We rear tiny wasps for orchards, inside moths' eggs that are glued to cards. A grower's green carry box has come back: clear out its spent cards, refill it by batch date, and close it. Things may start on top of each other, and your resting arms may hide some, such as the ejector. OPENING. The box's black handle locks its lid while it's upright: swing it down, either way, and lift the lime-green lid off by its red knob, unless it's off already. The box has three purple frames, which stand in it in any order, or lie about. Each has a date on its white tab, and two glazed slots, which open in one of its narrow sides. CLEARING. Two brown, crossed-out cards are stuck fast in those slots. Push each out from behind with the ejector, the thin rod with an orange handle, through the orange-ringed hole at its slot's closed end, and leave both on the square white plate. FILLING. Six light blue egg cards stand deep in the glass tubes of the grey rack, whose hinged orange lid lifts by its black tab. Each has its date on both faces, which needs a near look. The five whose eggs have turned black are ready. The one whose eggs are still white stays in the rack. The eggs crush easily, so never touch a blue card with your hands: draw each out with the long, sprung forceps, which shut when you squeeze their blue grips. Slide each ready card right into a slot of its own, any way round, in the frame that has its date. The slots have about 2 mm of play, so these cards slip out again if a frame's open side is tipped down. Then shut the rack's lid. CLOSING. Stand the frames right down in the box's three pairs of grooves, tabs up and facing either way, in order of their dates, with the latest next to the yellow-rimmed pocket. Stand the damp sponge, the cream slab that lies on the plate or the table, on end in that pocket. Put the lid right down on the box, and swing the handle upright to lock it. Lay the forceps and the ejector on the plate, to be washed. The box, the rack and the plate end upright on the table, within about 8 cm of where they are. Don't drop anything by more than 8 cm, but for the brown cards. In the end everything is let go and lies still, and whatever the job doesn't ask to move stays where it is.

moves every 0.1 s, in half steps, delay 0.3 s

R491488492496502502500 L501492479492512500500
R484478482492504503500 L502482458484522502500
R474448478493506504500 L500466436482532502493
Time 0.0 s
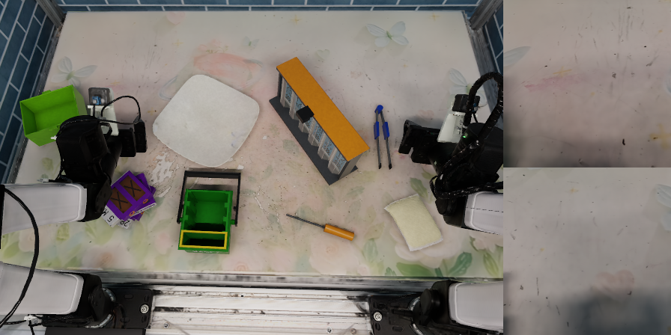C568 R597663338513550586598506481092 L427658343488546588598518503093

R470426479496508504500 L498464426480538503493
R473426482496512504500 L503486422475540503500
R473426482493512504492 L507508418470542502500
R473430479490514504492 L511514416470544502500
R473430477490516504495 L511504422473544502500
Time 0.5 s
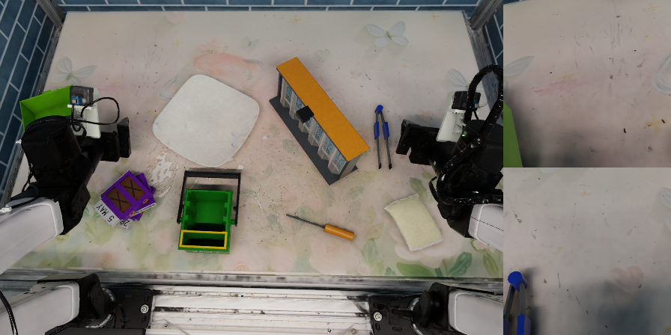C568 R591654334513551585598507481092 L424647334499549587598519491086

R468428475496516504465 L513496426479544502500
R464430474497518503465 L513490429483544500500
R463432472499520504481 L511490428484544499500
R457432473503520503460 L513494426484544499500
R454436473507522504460 L514494428484546499500
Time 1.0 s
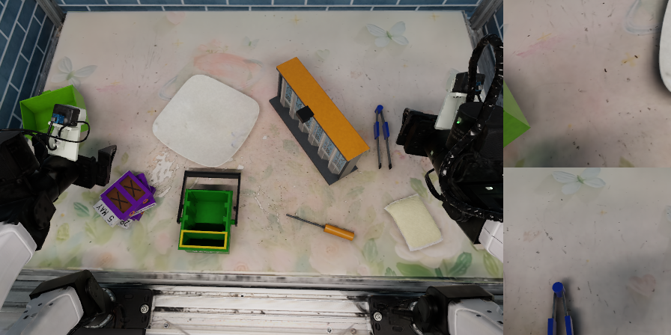C568 R582640331514553583597508478051 L420648321514561578594517470086

R451440470510524504467 L517496428484546499500
R450450468514524505488 L517502425486546497500
R450454468519526507500 L517510422484546496500
R448460470521526507500 L518514420484546496500
R450472471526526508500 L517520425487546496500
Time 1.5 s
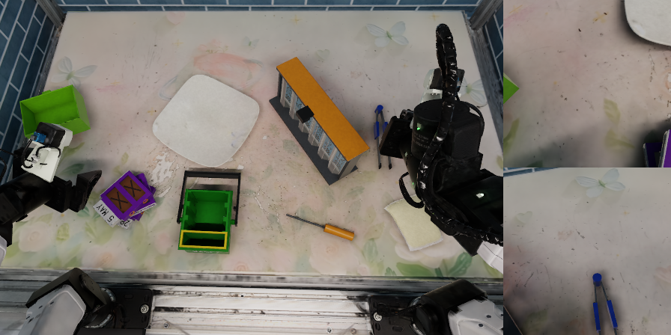C568 R566631326516552584597510476000 L416647309525569568587515453086

R450482474527524509500 L514524430490544496500
R450492474529522511500 L510530432491540495500
R453512477530520512500 L517516453496532493500
R459530480531518513500 L521500473500524494500
R464542480530518512500 L521488487501516496500
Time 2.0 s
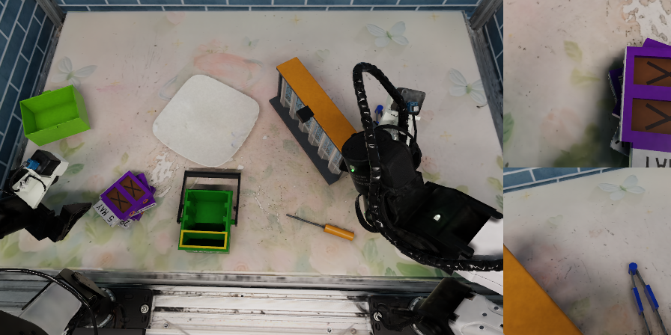C568 R550630319517544588596514474000 L412654296537576553576509436086

R467546485530516515500 L518488490500510494500
R467544488531514516500 L517488491498506493500
R474546489529512516500 L517490491497504492500
R484524493524512515500 L515492493497502492500
R487516496522510515500 L513494495498500493500
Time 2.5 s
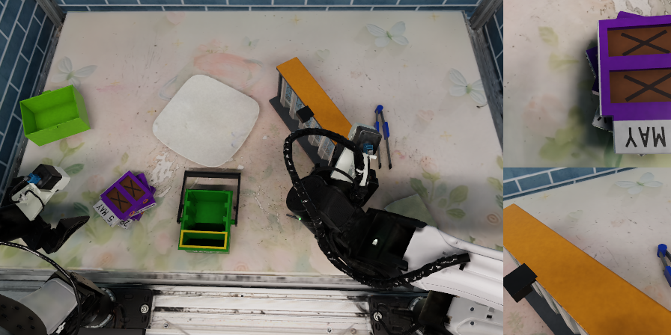C568 R539643314518535592595519475000 L412655293540577550570510429086

R489512497520510514500 L510496496500500494500
R493522493516508507500 L506496500
R496522493513508504500 L504498501
R498514493513508504500 L502498504
R500510494511508503500 L500498503
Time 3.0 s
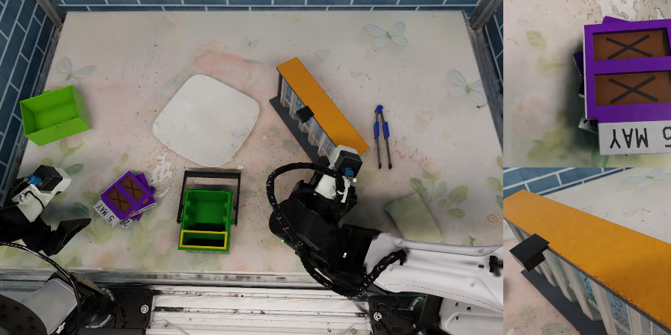C568 R534651313517528594594525476000 L414654292543576548569507428086

R503510494510506501500
R506510494508506500500
R506510494508506500500
R504510493507506498500
R506508494506506497500
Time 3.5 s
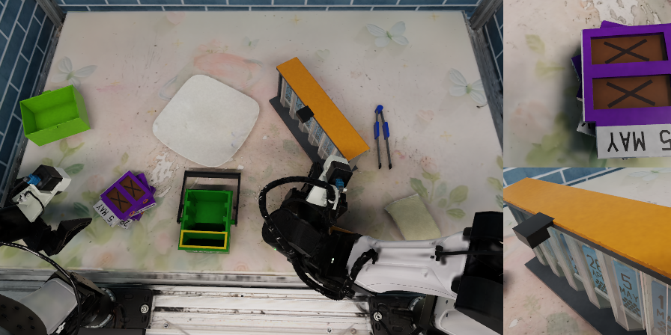C568 R532655312517525595593528476000 L414654292544576549569507428086

R508504494506506497500
R511500497506506497500
R511498497506506497500
R513498495504506496500
R513500495503506494500
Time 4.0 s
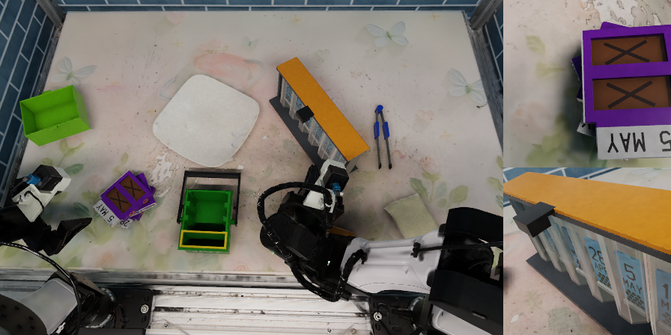C568 R531657312516524596593529477000 L414654292544575549569507428086

R511502494503504494500
R510504496501504496500
R507504498
hold
hold
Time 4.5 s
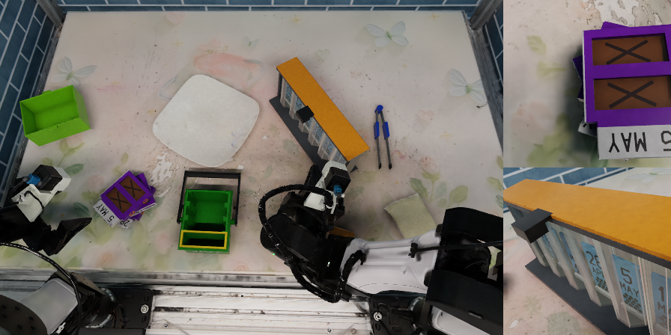C568 R533657312518522596593529476000 L414653293543575549569507428086

hold
hold
R488496521497502486500
R478492543494502472500
R465486566492506465500
R459480580492508462500
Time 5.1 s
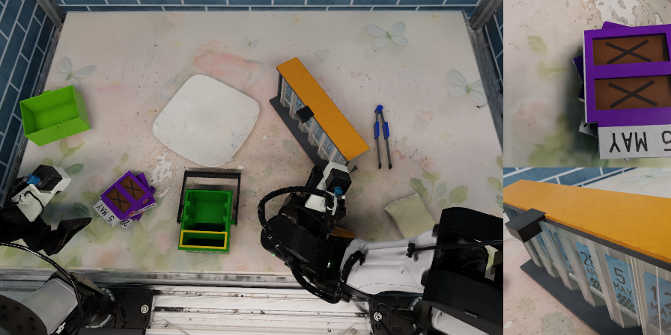C568 R533657312519522596593528475000 L414653293543575549569508428086

R462482572494506466500
R469484564494504472500
R473484560495502479500
R481486563498500487500
R489490561500498494500
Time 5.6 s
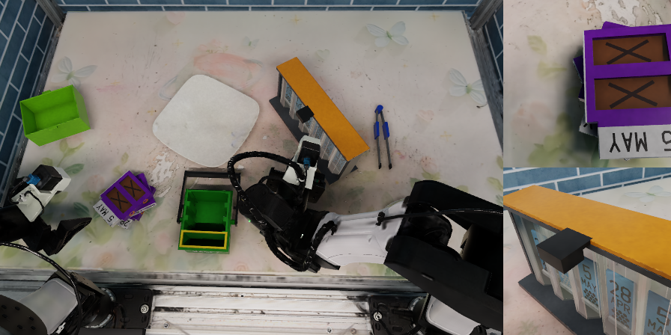C568 R526655324529520594594510469000 L414653293543575549569508428086

R498498559
R500500558499494501500
R494488547499494501500
R489474534499492501500
R483452523499492501500
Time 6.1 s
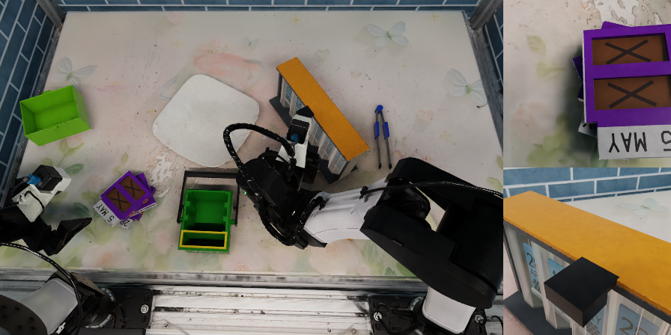C568 R528656334534519592593502465000 L414654293543575549569507428086

R485434516499492501500
R490412519502492504500
R495400523503492508500
R506408528502492507500
R515420531497490506500
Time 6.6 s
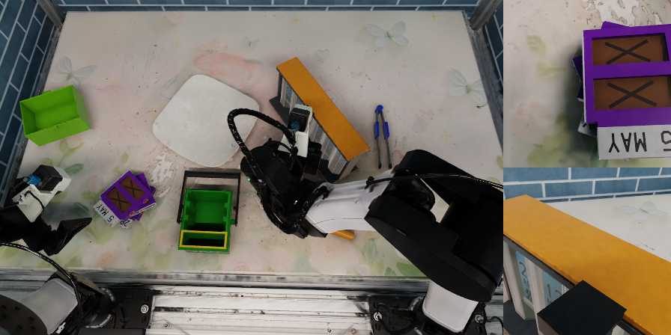C568 R529652337534520592594498465000 L414654293543575549569507428086

R523434533492490506500
R528442535486490509500
R532448539485490510500
R535454539485488513500
R533464538486488514500
